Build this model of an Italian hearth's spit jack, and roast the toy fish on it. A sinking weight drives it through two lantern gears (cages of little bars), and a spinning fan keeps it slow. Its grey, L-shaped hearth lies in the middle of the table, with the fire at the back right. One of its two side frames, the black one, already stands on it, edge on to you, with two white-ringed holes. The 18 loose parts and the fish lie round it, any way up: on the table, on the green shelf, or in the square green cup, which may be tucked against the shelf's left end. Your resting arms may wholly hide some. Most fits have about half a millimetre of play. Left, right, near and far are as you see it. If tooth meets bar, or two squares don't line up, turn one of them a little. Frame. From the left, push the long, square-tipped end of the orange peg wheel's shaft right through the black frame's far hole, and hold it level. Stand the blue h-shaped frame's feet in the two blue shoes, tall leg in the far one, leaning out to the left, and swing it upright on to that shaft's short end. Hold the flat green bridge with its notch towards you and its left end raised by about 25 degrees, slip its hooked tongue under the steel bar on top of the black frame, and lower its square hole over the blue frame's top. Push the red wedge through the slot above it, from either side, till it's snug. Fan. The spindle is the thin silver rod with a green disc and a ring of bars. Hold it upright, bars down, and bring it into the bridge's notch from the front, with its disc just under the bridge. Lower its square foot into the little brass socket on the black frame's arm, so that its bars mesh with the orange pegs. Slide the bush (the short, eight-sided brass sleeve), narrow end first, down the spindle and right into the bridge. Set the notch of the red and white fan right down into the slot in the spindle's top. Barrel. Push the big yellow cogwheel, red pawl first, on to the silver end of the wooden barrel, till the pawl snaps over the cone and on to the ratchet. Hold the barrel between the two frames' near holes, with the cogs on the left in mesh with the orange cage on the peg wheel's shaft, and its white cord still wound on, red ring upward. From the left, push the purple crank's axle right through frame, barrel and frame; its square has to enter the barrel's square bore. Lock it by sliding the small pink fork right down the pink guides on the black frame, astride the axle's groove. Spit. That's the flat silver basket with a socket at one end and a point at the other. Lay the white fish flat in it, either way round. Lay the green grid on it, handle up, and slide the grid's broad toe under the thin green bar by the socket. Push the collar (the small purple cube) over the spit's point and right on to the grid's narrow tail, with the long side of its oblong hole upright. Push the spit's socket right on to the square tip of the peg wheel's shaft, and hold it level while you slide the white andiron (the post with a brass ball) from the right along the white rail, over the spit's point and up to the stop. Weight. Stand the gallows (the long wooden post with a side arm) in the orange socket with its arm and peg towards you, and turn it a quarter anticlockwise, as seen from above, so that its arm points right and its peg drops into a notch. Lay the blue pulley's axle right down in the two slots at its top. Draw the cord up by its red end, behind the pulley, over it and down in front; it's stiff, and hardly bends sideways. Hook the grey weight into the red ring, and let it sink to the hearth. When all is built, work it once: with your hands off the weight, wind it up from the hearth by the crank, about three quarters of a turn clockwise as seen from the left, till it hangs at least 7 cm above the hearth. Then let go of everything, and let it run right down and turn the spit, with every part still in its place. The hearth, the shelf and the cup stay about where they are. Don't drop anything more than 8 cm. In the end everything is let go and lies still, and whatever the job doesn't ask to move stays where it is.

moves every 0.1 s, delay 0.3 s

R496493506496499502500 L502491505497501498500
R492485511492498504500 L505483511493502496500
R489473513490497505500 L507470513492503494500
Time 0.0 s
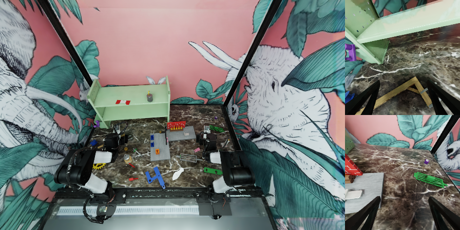C551 R566708374510545589599488495093 L406708373479544587597520513093

R488464511489497507500 L507462511491503494500
R487468499486497508500 L507466499487503493500
R486473490482497508500 L506471491484503493500
R486473479481497508500 L507471483482503492500
R486469473480497508500 L507468478481502492500
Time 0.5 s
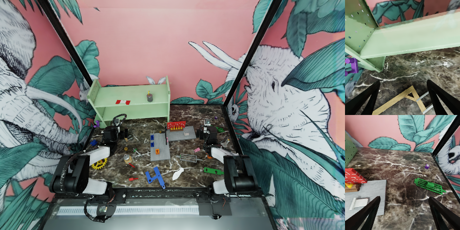C551 R565699380507550586600490497093 L408696379484547587598516509093

R487465464481498508500 L508465469480502491500
R487463457481498509500 L509464462479502490500
R488464448480499508500 L510468449478502489500
R489465443480499508500 L510472440476502488500
R490472443481499507500 L509481436478501489500
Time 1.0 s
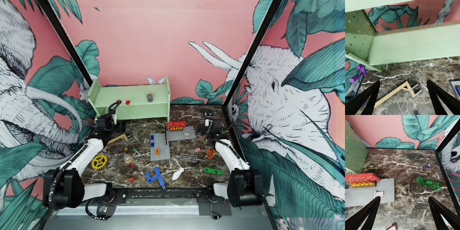C551 R561682375501564577600498501093 L411678377492560579600508504093

R492479445483499507500 L507488438480501491500
R493486450485499506500 L507494444482501492500
R494492462488500505500 L504498459486500495500
R495491468491500504500 L503496466489500495500
R495491472492500504500 L503495471491499496500
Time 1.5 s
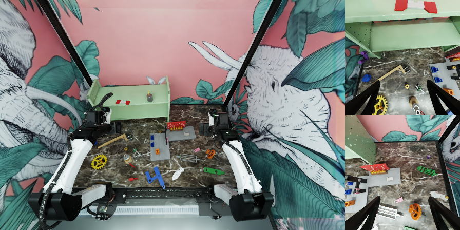C551 R559667359495575566600504502093 L415665360502574567600496501093

R495489474494500504500 L502492473493499497500
R495488477496500504500 L502490476495499497500
R495489480497499504500 L502491479496500497500
R495491483497499503500 L502493481496500498500
R495491485497499503500 L501493483497500498500
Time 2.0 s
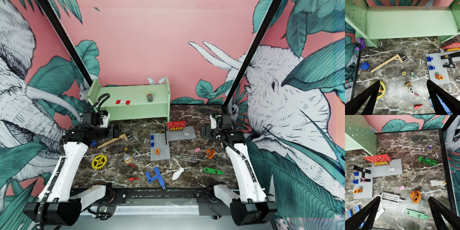C551 R558664349494581558600507501093 L416663349506581558600492502093

R496491486498500503500 L501493484497500498500
R496490486498500503500 L501493485498500498500
R496491487499500503500 L501493486
R496492490 L500494489
R496494493 L500495492
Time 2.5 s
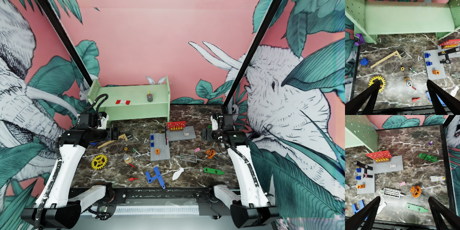C551 R558663345493583555600508501093 L417661345508582556599490501093

R496494495 L500496494
R496494495 L499496495
R496495496 L499496495
R497497497 L499496495
R499499499 L500497496
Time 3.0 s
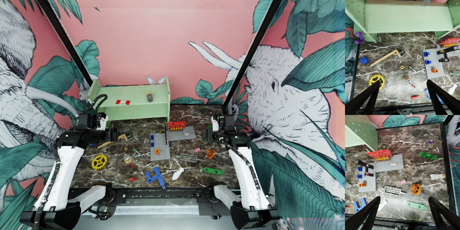C551 R558661343492584554600509500093 L417660343508583556599489501093

L500498497
L500499498
hold
hold
hold
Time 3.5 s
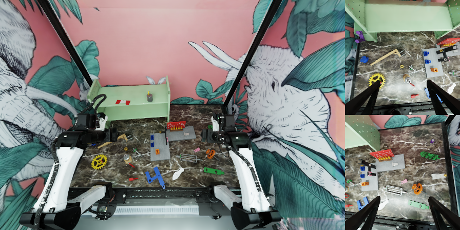C551 R557660342490583555599511501093 L417660342509583555599489501093

hold
R509511496498504502488
R519522491497509505488
R526533487495513506493
R525537483495513508488
R521534482497512509489
R519531483498511509494
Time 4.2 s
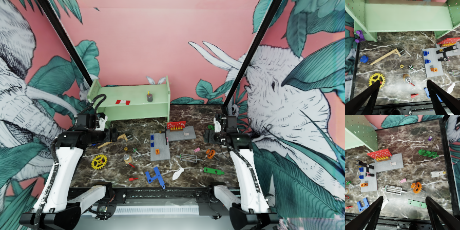C551 R561663340492584553599513494082 L417660342509583555599489502093

R516531481499511509488
R514533481499511510488
R510532483499509509494
R508535485500509510488
R506536489501509510488
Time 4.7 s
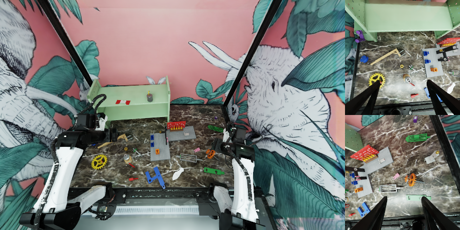C551 R571676331494586550593523472063 L417660342509583555599489502093

R506537490501509509493
R502525495502505506500
R500521502502502504489
R499520507502501503489
R499522507501501503494
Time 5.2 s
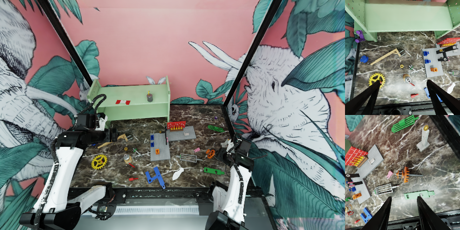C551 R575689324493587550584532456048 L417660342509583555599489502093

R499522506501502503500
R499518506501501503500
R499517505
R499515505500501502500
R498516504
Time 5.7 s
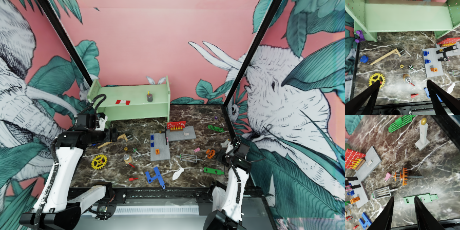C551 R576694325493585552582535454038 L417660342509583555599489502093

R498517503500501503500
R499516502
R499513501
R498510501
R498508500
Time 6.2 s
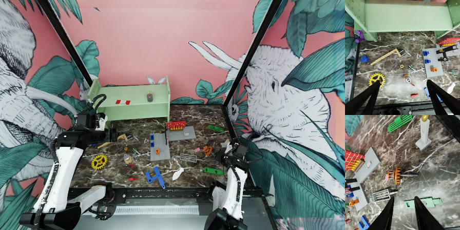C551 R576698327492584553581537454038 L417659342509583555599489502093

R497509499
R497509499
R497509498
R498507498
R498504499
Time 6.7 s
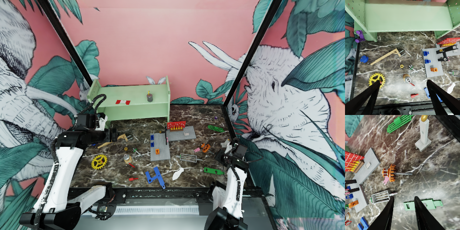C551 R576698328493584554580537453038 L417659342509583555599489502093

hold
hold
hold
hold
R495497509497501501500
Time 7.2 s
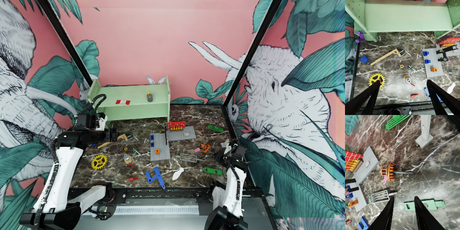C551 R575700327491584553580538453038 L417659342509583555599489502093

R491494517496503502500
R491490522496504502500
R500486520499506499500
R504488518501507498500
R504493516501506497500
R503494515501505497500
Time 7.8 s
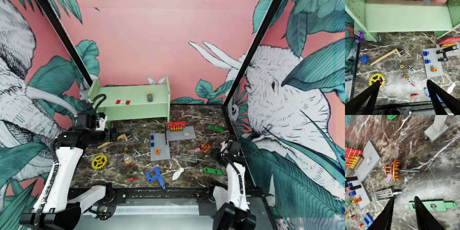C551 R570702330485587547579539452038 L417659342509583555599489502093

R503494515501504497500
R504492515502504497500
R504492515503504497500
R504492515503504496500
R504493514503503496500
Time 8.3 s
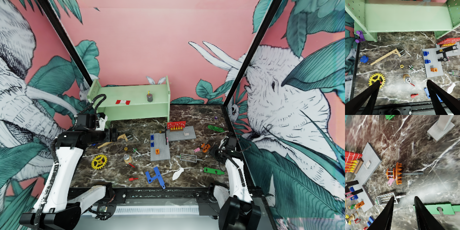C551 R569703335486588545576539448037 L417659342509583555599489502093

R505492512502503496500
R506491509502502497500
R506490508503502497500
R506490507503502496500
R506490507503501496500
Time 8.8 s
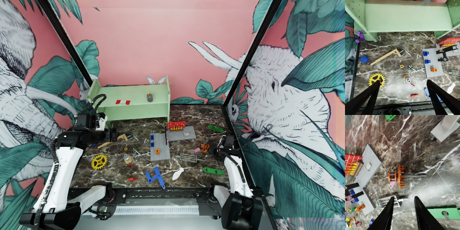C551 R568704337487588545575538447037 L417659342509583555599489502093

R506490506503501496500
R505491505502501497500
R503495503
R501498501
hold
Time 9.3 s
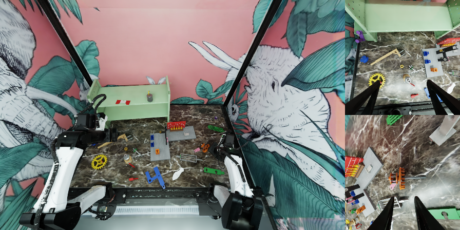C551 R569702339489588546575538446037 L417659342509583555599489502093

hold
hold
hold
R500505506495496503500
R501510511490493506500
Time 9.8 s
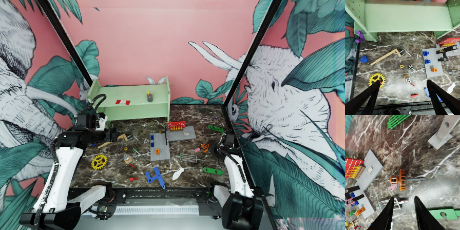C551 R569701339490588547576537446037 L417659342509583555599489502093

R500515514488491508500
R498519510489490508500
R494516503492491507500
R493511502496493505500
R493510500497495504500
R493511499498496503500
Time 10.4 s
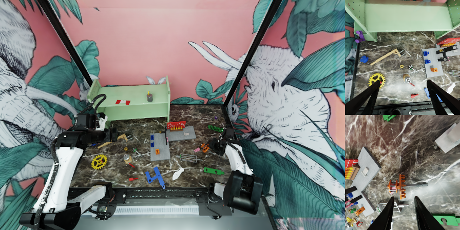C551 R570706344483592536577535447037 L417659342509583555599489502093

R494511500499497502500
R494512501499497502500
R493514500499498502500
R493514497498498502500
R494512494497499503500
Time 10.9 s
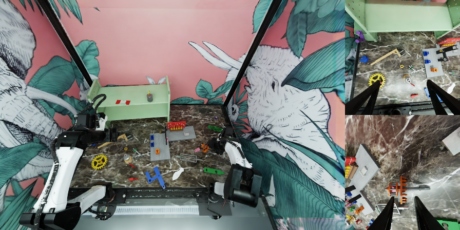C551 R570708346481592534578535448037 L417659342509583555599489502093

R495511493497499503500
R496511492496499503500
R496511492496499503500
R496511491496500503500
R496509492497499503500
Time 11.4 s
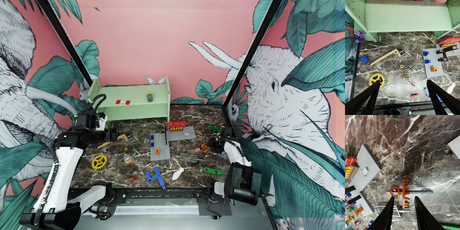C551 R569708348481592535579535450037 L417659342509583555599489502093

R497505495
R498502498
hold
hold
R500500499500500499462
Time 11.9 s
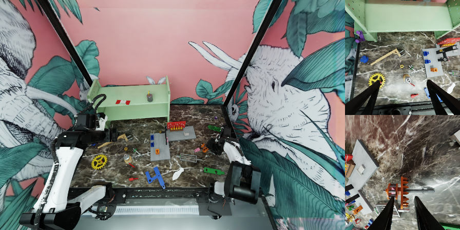C551 R568711346478592532578536450037 L417659342509583555599489502093

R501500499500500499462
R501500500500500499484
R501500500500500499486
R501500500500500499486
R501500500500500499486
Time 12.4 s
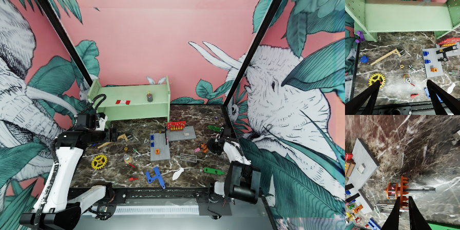C551 R568711346478592532579536450014 L417659342509583555599489502093

R501489500
R500478500
R500467500
R500457502
R501464502
R500477500
R500489497
R500492499
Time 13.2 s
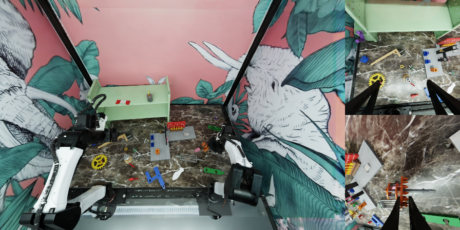C551 R568704346478592532579536450014 L417659342509583555599489502093

R501491502
R501490503
R501491504
R501492503
R500496502
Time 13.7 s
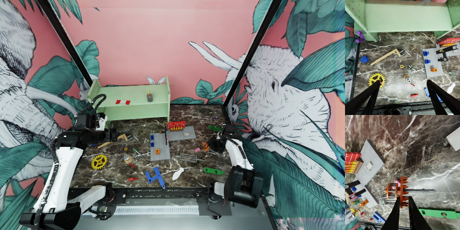C551 R567702345478593530579535449014 L417659342509583555599489502093

hold
hold
hold
R493494510502498497490 L509507509500503504500
R487488519504495493490 L519514519500506508500
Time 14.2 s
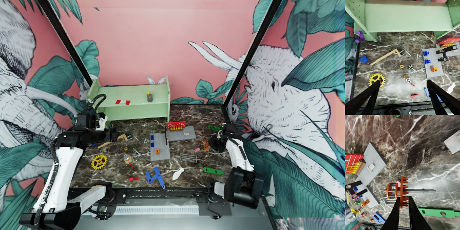C551 R568700346479592532579536450015 L417659342509583555599489502093

R482484526506493490490 L526520526500509511500
R482479527507494490490 L529525527501509512500
R483478525508496490490 L527525525502507513500
R484474525509497491490 L529521524504507513500
R482472522510497492490 L531519521505506513500
R482469520510498493490 L532521517506506513500
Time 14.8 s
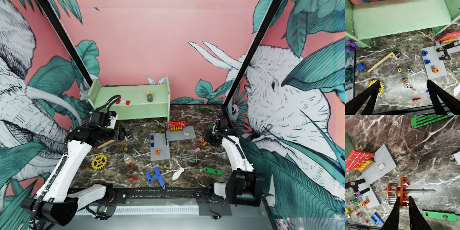C551 R561693352483592537587531462015 L426664349508584554599498489093

R481469517510498493490 L533522514506506513500
R480467514511498494490 L533523510507505512500
R479466511511499495490 L533523508508505512500
R478465509511499495490 L533524505508505511500
R477463508512499496490 L532524502509505511500
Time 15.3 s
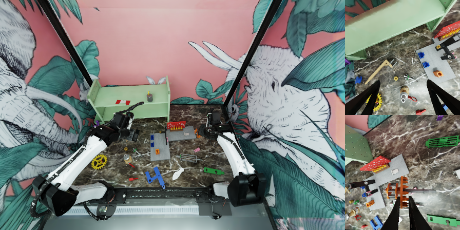C551 R551680359488587548593528474015 L442671355504581558596513476093

R477461507513499496490 L531524499510505510500
R476462506513500497490 L531525496510505509500
R474464505512500497490 L530525494510504509500
R471466505512500498490 L530526492511504508500
R470469505512500498490 L529527490511504508500
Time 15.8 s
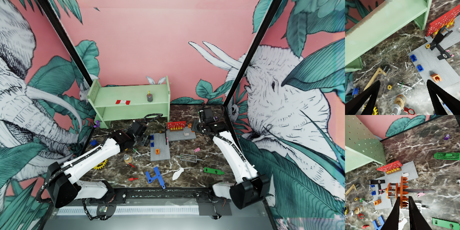C551 R539667361488581558596525485015 L457680354502576565590527465093

R467478507510500498490 L526528487511504507500
R464486509509500497490 L525526486512504506500
R462492510508500497490 L524526484512504506500
R461499511507500497490 L523526481513504505500
R460502512507501497490 L522525479513504504500
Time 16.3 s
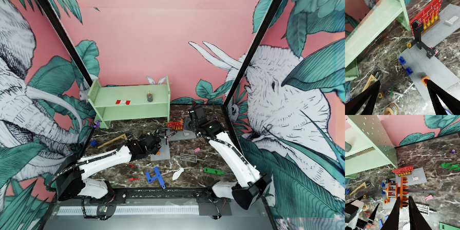C551 R525654360484573567597524496015 L472690349504570572583538458093

R460504514508502498490 L519524478513504504500
R459509515508502498490 L517522475514504503500
R460512515508502499490 L515520473515505503500
R461513515508502499490 L513520471515505503500
R462516514508502499490 L506512482512502502500
